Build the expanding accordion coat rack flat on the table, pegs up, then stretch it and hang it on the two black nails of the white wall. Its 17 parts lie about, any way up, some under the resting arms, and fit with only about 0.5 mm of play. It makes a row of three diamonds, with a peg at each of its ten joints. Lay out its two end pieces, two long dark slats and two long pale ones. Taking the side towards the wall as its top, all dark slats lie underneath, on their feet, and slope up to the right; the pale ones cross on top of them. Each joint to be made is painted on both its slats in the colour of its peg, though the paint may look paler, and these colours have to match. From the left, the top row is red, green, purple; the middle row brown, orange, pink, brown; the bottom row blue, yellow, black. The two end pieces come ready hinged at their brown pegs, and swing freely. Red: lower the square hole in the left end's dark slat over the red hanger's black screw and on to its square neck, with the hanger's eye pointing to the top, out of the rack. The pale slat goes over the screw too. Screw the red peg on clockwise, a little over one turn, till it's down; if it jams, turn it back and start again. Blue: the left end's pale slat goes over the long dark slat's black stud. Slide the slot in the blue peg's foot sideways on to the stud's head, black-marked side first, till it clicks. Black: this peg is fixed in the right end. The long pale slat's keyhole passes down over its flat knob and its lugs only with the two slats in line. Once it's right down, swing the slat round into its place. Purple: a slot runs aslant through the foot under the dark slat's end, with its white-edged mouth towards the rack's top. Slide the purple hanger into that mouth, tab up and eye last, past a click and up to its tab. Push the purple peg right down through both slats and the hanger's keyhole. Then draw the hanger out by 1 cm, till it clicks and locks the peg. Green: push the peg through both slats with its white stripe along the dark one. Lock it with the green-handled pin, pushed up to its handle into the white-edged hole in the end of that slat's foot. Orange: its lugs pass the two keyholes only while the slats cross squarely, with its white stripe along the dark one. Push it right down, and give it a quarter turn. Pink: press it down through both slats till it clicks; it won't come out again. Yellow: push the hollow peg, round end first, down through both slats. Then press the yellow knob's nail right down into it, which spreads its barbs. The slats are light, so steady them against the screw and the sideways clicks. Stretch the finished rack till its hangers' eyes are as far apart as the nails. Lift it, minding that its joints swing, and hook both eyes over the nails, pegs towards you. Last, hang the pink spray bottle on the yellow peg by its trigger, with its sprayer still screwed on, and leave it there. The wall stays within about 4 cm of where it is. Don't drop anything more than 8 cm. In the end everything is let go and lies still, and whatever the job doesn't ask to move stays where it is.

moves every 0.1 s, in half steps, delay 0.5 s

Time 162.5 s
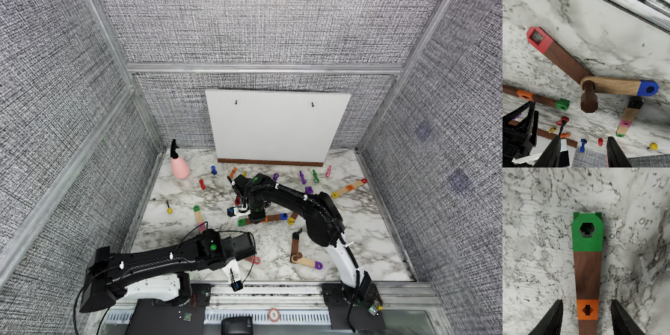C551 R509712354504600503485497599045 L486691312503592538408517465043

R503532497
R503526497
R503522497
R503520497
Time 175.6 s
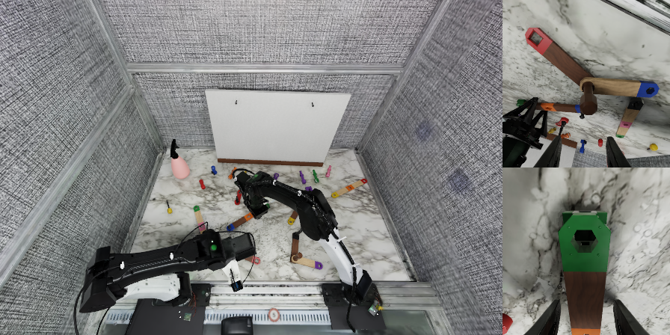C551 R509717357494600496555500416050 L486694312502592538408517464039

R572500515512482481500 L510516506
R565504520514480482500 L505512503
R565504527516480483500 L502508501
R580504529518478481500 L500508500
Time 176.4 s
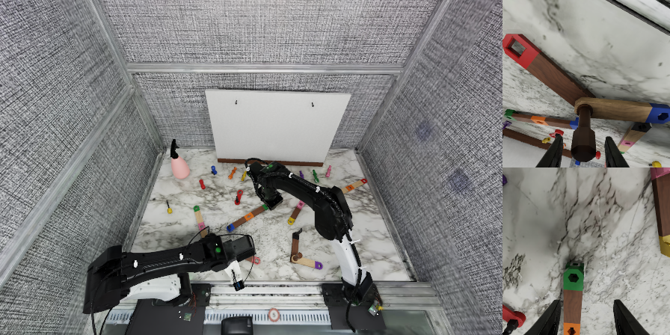C551 R529707362507599507563501422050 L487702314504592538409519463039

R559500530517482485500
R559498537519482485500
R561498538520480482500
R572502533520478482500
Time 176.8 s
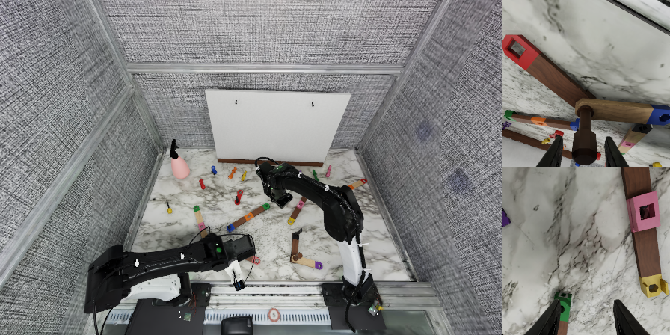C551 R541707366514598515568502427050 L487703314503593538409518462039

R561498530517482485500
R550494533517482487500
R537494532517482487500
R536498526514484488500
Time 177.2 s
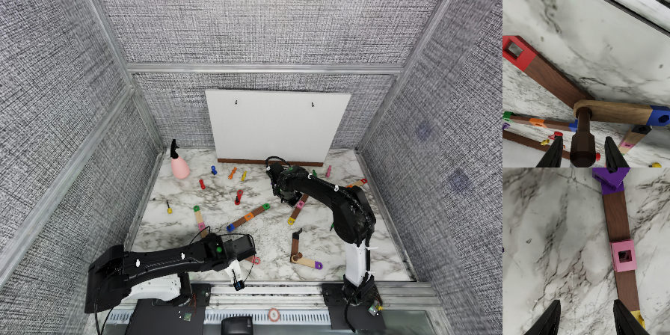C551 R552707370519595523573502432050 L487703314503593537409518462039

R535500522512488489500
R528498520512490491500
R520498515511490493500
R518498514509490494500
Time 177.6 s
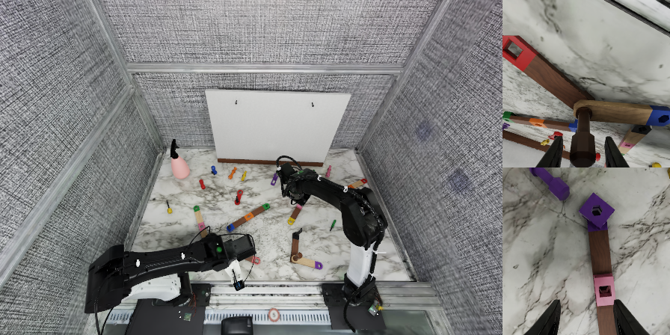C551 R562707373524592530578500437050 L487703314503593537409518462039

R516496514509492494500
R518498514509492494500
R518500512509494494500
R513498509507494496500
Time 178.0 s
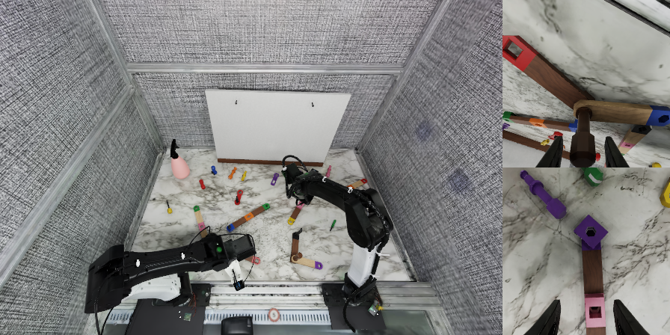C551 R567708375526590535580499440050 L487703314503593537409518462039

R508498508505496497500
R503498505505496497500
R501498504
hold
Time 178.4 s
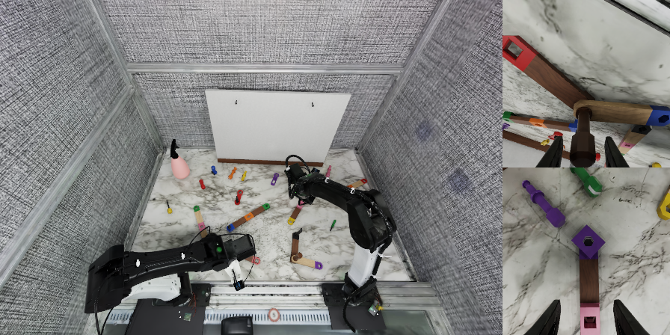C551 R570708377527589537582499443050 L487703314503593537409518462039

hold
hold
hold
L502500500500500500461
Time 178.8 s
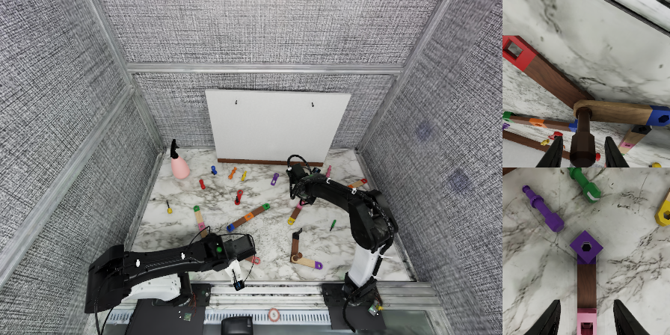C551 R571708378528588539583499444050 L487703314503593537409518462039

L502500500500500500461
L500500500500500500482
L500500500500500500482
L502500500500500500482
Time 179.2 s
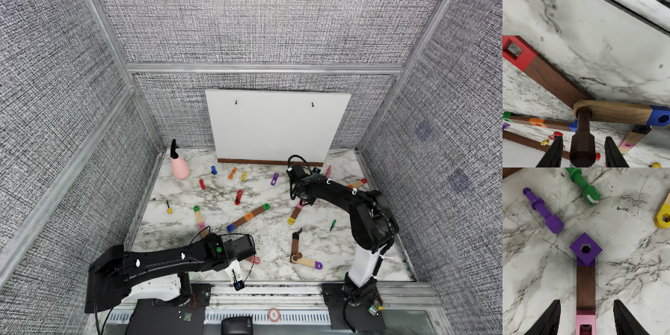C551 R571707378528587540583499444050 L487703314503593537409518462039

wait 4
L500472500
L500444500
L500438502500486494490
L497450505501472487490
L487472505500458484490
L486478510501452481490
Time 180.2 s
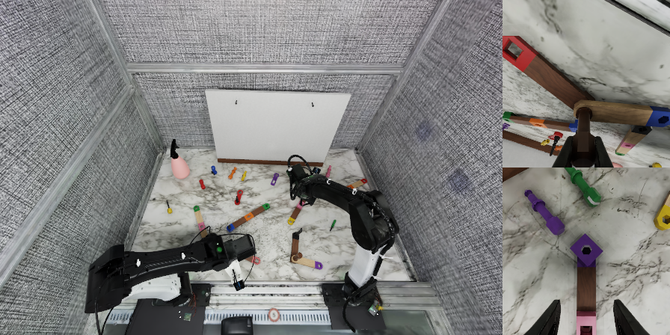C551 R571707378528587541583499444050 L487703314502593537409518462019

L492476518504448476490
L498474523506446474490
L499474527507444471490
L499476529509444471490
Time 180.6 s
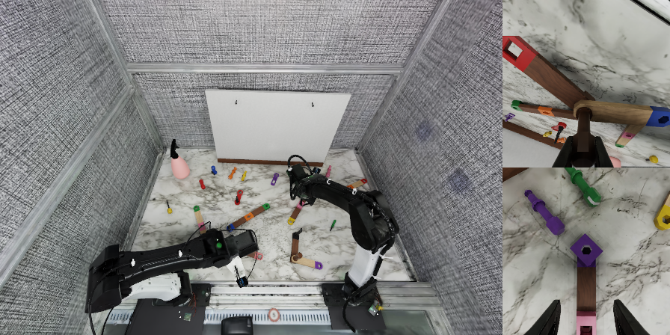C551 R571707378528587541583499444050 L488696315503593537413521455019

L500476531510444473490
L502476532511444472490
L505476534511444470490
L505478536513444470490
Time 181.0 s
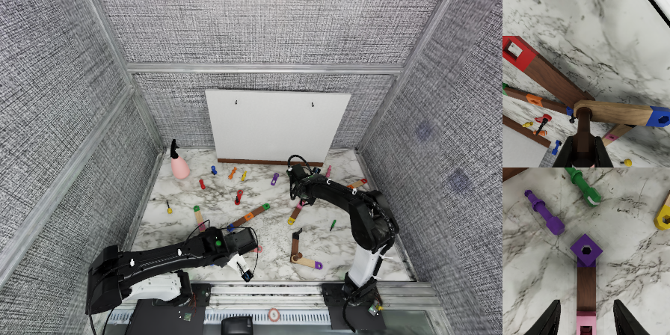C551 R571707378528587541583499444050 L487695316502593537429528436019

L505480536513444470490
L505480536513444470490
L506480538512444468490
L506478538512444468490
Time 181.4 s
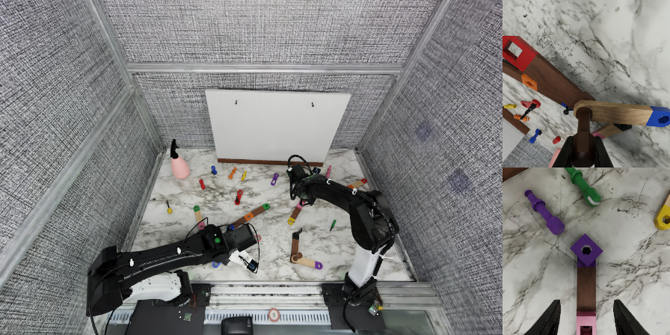C551 R571707378528587541583499444050 L486694319502592539450535421019

L508478539512444468490
L508480539514444467490
L508484539514444467490
L506486538514444467490
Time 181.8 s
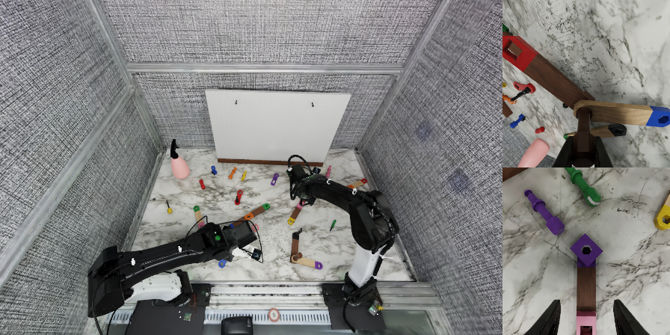C551 R571707378528587541583499444050 L485694322502591541473540413019

L506494531514458474490
L504500524512470482490
L503506518512480489490
L498512515509486494490
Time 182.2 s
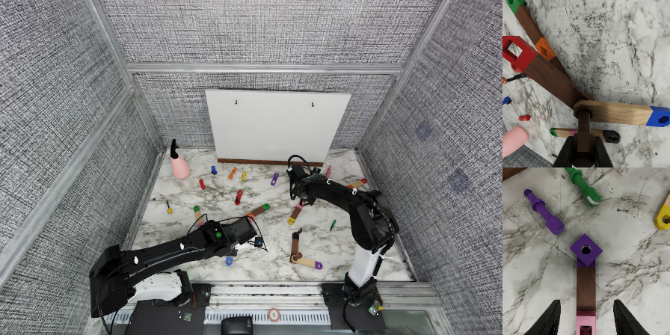C551 R571707378528587540583499444050 L485694325502590544504544410019

L497514513509490496490
L497512513509494496490
L497508513510494498490
L497504513510508506490
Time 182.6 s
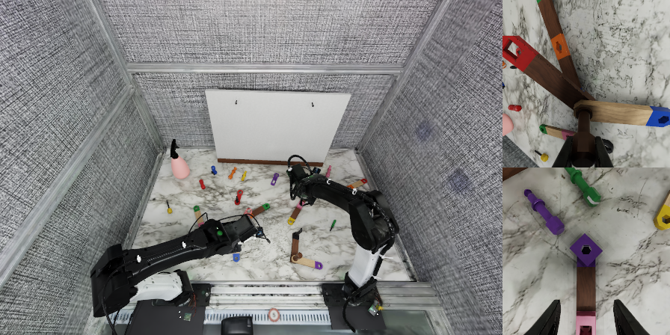C551 R571707378528587540583499444050 L486694327504588547522545413020

L495504514510520516490
L493504512510532522490
L491504513511538526490
L491504513510540531490
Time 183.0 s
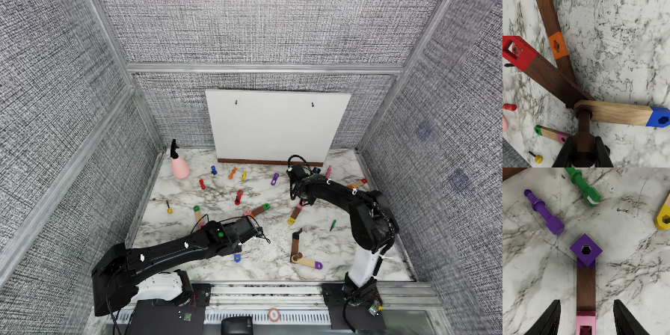C551 R571707378528587540583499444050 L487696327504588547524545414020

L491504513510542531490
L489504513510542532490
L489504513510542532490
L489504513510542532490
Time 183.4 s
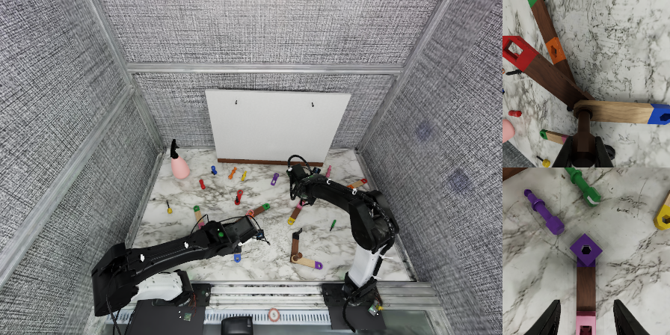C551 R571707378528587540583499444050 L487696328505588547510546412020

L489504513510544532490
L488504511510544532490
L486504512510544532490
L486504512510542532490
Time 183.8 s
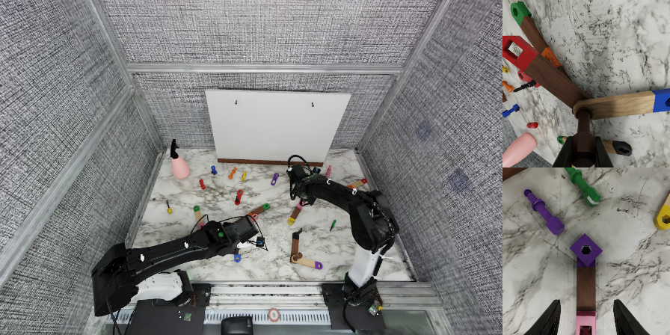C551 R571707378528587540583499444050 L488696328504588547485547413019

L486506512508542533490
L486506512509542535490
L486506512509542535490
L486506512509530527490
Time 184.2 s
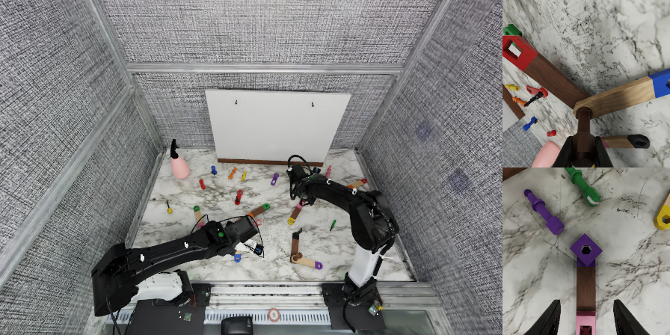C551 R571707378528587540583499444050 L488696328504588547460545420019

L486506512509518518490
L486506512507506513490
L486506512507502511490
L486506512506498509490
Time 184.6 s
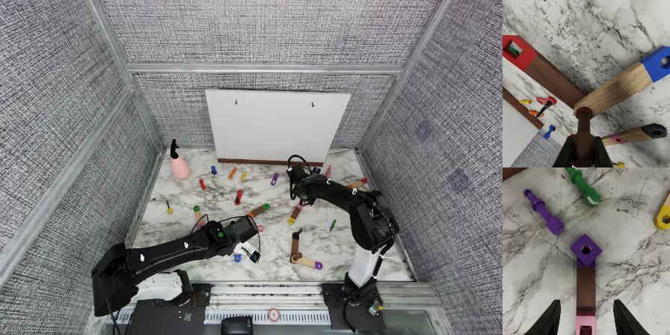C551 R571707378528587540583499444050 L488696328503588548438539432019

L486506512506498509490
L486506510506496507490
L488504509505496505490
L491502506505498503490
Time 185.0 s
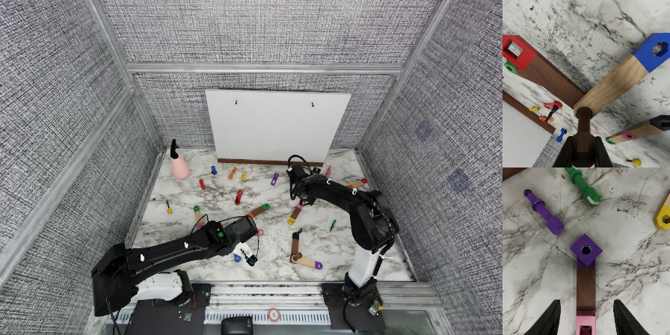C551 R571707378528587540583499444050 L489696328503588548431536438019

L493502506
L495502505
L495500505
L497500505
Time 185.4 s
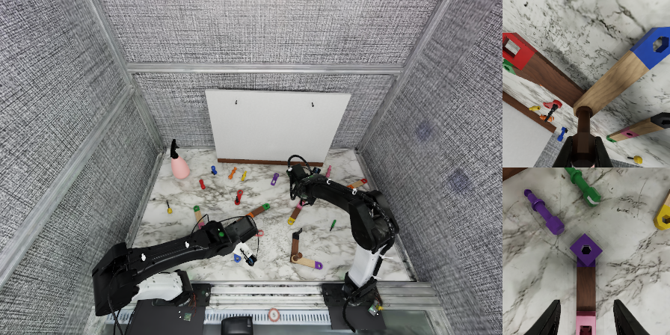C551 R571707378528587540583499444050 L488696329501587549429535439019

L497500503
hold
hold
hold
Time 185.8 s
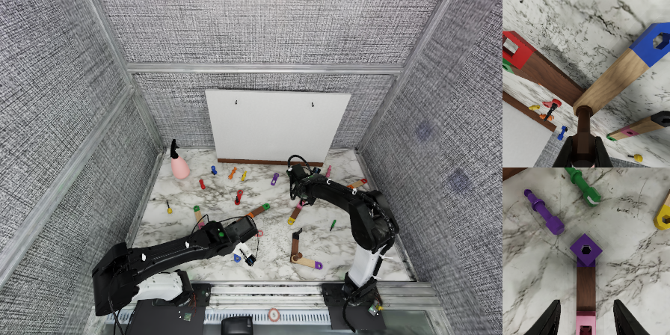C551 R571707378528587540583499444050 L487696329500587549429535439019

hold
L502498500
hold
hold
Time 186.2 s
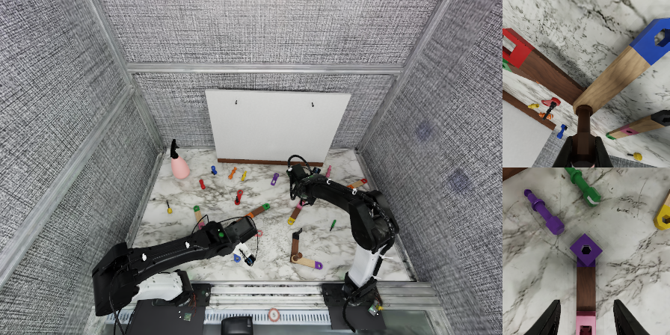C551 R571707378528587540583499444050 L487697330499586550429535439019

hold
L502496501500488492490
L502496501500478484490
L503496503500480485490
L502496501501486489490
L502496501500492494490
L502496501501494496490
L503496503
L502496501
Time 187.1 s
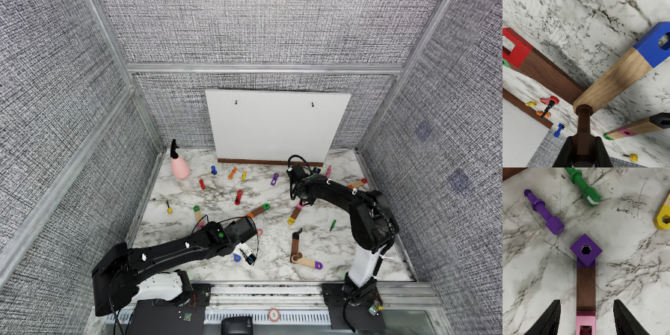C551 R571707378528587540583499444050 L486697330499586550435538435019

L502496501
L502496501
L502496501
L502496501
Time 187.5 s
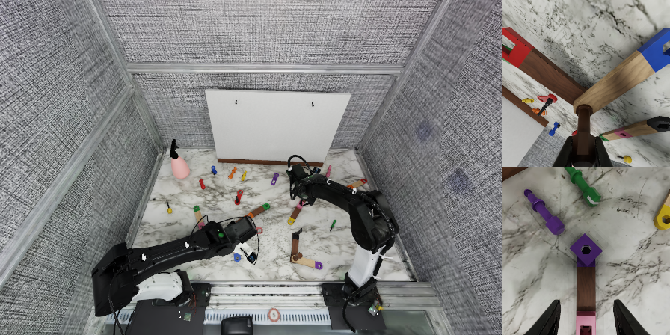C551 R571707378528587540583499444050 L486697330500586550437539432019

L502496501
L502498501
L503500497
L503502495
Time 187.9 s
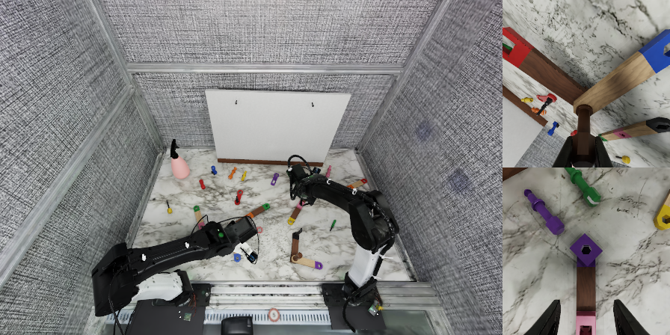C551 R571707378528587540583499444050 L486697330500586550438539432019

L503502495
L502478493
L502452493
L491440506489496499490
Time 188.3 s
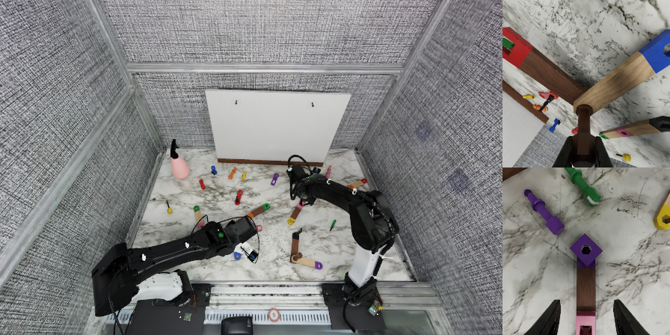C551 R571707378528587540583499444050 L486696331499585552439541432019

L477440516484490500490
L452466529474482503490
L441490534464480505490
L437510535458480505490
L441514536457482501490
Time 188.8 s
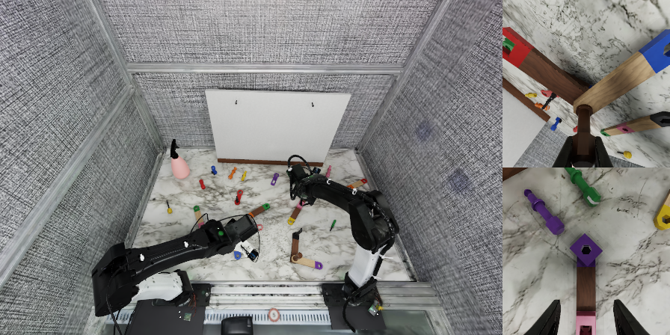C551 R571707378528587540583499444050 L487690332500585552440542432019

L447510534458482498490
L451508533458482496490
L472508513468492496490
L475508508470492495490
